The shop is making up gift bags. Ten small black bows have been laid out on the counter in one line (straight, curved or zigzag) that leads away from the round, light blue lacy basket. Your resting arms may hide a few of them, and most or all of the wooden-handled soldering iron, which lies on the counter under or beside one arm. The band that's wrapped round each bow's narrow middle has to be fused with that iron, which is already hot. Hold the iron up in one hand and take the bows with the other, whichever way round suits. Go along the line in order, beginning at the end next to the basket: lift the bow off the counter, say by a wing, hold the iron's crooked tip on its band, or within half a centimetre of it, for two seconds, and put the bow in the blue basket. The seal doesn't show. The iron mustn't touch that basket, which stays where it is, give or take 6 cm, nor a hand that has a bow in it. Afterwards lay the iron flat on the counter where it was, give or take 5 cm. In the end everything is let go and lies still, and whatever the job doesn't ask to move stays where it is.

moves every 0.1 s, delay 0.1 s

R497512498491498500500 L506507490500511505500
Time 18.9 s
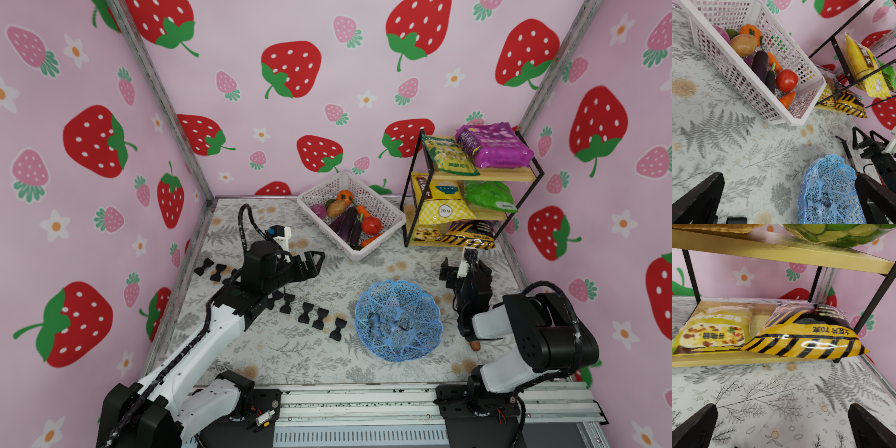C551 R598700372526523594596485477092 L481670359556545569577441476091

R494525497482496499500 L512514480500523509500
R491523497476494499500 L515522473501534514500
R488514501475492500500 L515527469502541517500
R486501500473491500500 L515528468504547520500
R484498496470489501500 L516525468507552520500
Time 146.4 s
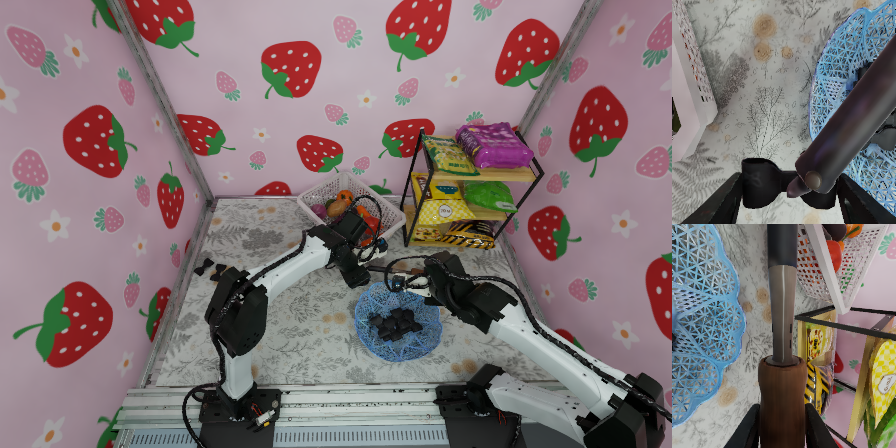C551 R561681349495570571507429570029 L518692358540590514536498407064

hold
L500502501
hold
L500502500
L500502500
L500502500
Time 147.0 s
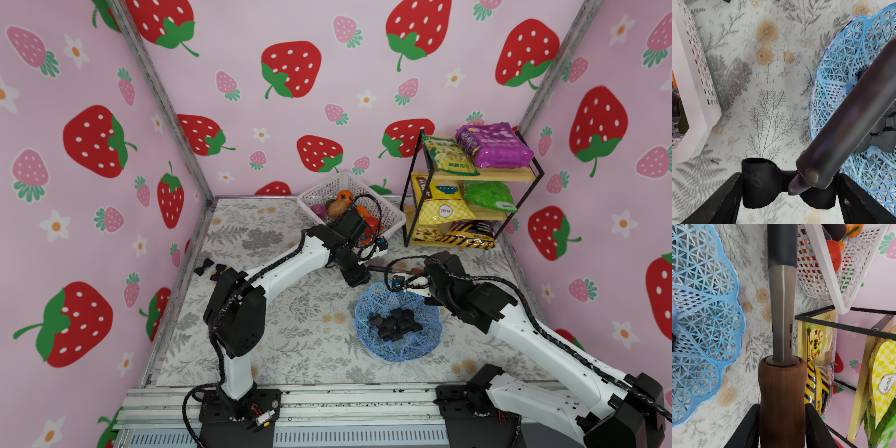C551 R561681349495570571507429570029 L519692358541590515536499407064

L500503499
L500502499
L499502499
L499502499
L499502498
L499502498
L499502499
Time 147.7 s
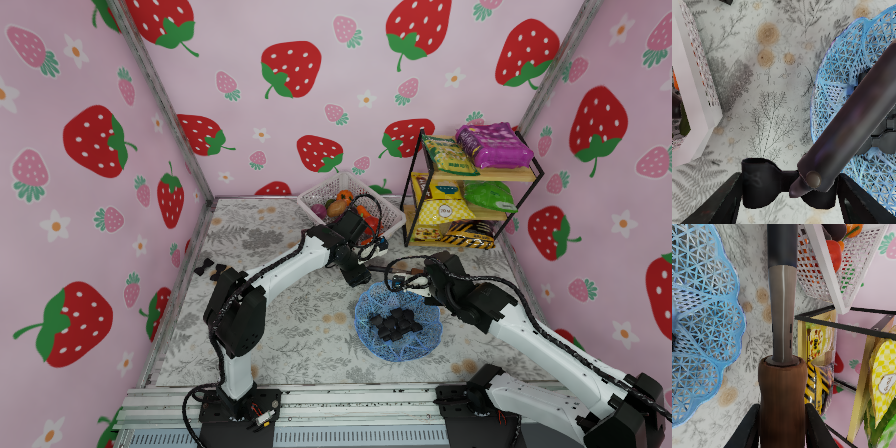C551 R561681349495570571507429570029 L519692358542590515536499407064

L499502499
L499502499
L499502499
L499502499
L499501499
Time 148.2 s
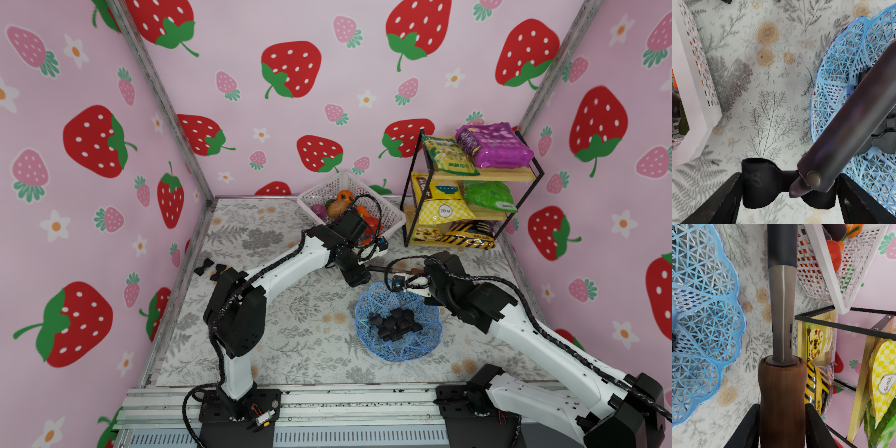C551 R561681349495570571507429570029 L519692358541590515536499407064

hold
hold
hold
hold
hold
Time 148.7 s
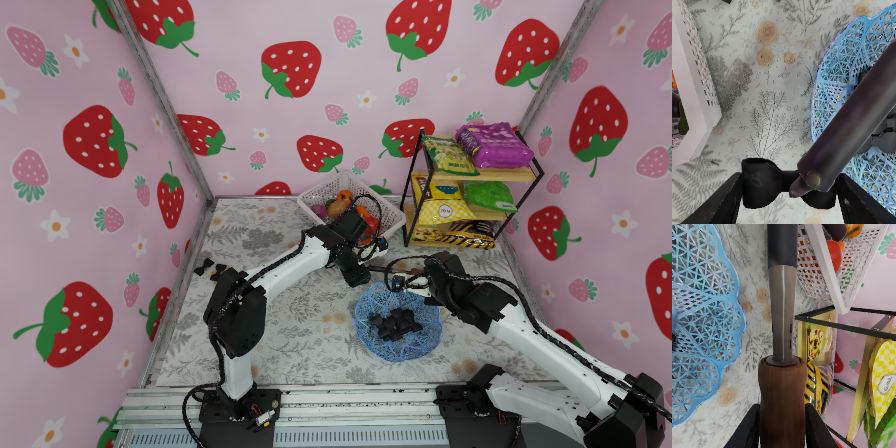C551 R561681349495570571507429570029 L519692358541590515536499407064

hold
hold
hold
hold
hold
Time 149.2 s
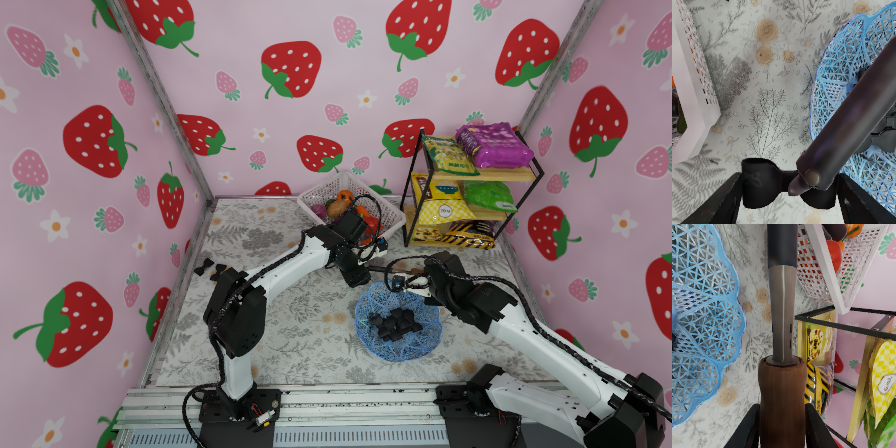C551 R561681349495570571507429570029 L518692358541590515536498407064

R503497501500496499490
R505495502499492499490
R527501495494500500490
R549507489490510502490
R554507478482520505490 L494502499
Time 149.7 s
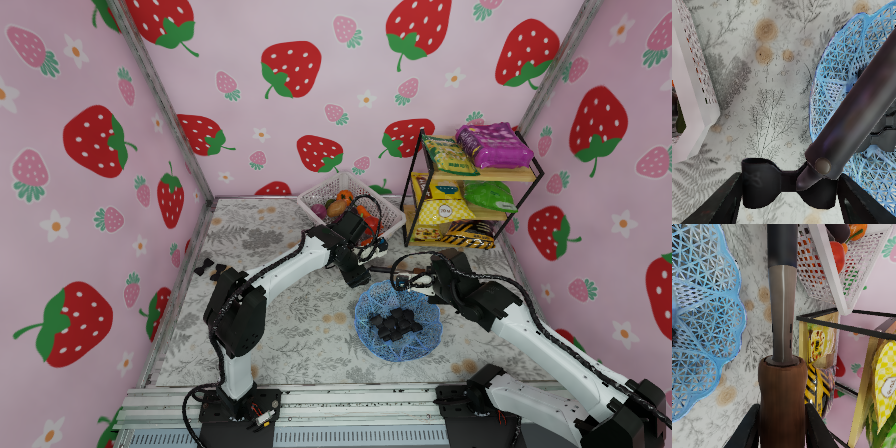C551 R565681349493572569507431572029 L518692358541590514536498407064

R546507470476525508490 L487504497500499500490
R539502465474529515490 L482505490499496502490
R539494465476533520490 L481500486498494503490
R549494464479539523490 L498495480498493506490
R552496463480540525490 L513495473496493509490
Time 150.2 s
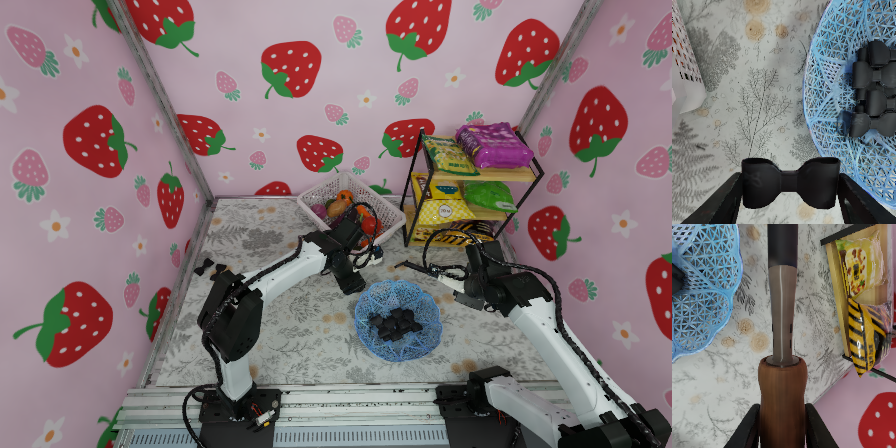C551 R586682341507587549543453577029 L514696353537592512538497407064

R547498466484537524490 L537498461495495512490
R541498470488533523490 L553499457495497512490
R526497477492523518490 L565509462497498509490
R515496483495516515490 L569517468499498506490
R502495490498507510490 L547531479499497505490
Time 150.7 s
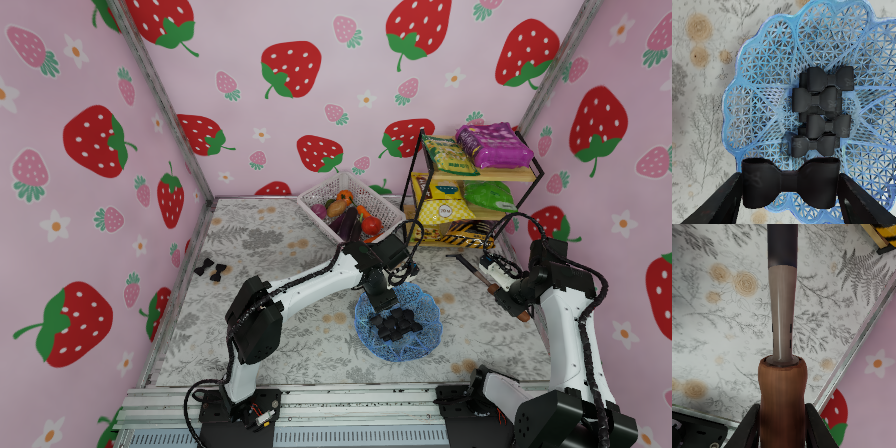C551 R608682330507595531585477548029 L535693337529595508534498406064

R495495494499502508490 L526542486499496504490
R492495496500500506490 L505544493499495505490
R492495496500500505490 L500542500500495504490
R493495497500500505490 L500536503500496503490
R493495497500499505490 L499531502500497503490
